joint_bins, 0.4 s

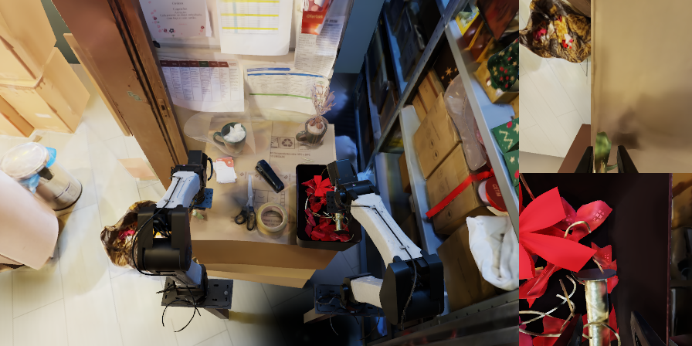R joints 14 76 52 -51 16 11, 271 -211 105, 32 -21 -92, -2 -98 21, 41. L joints 2 90 53 -50 -8 3, 267 266 45, 6 15 -99, 0 -99 -15, 22. Camera -122 42 979, 49 2 -87, 5 -100 1

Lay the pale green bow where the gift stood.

128 128 128 128 128 128 111 129 129 128 129 129 129 0
